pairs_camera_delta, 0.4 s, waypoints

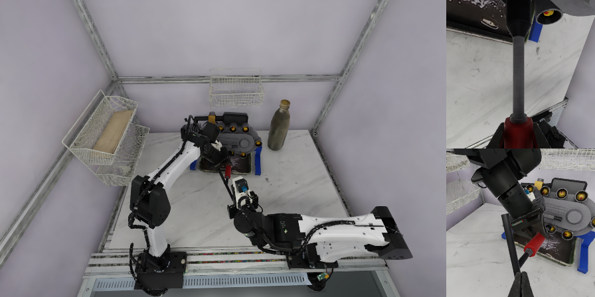R 35 140 636, -35 -56 75, 93 -29 22, 0. L 23 77 814, 57 45 68, 80 -50 -34, 24. Camera 881, 0 -64 -77

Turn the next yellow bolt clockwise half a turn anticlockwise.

R: position x=-2 y=-1 z=+0 rotation rx=-0.1 ry=-0.1 rz=+0.0 | L: position x=+2 y=+4 z=+4 rotation rx=-1.3 ry=+0.4 rz=+0.2 grip=-24
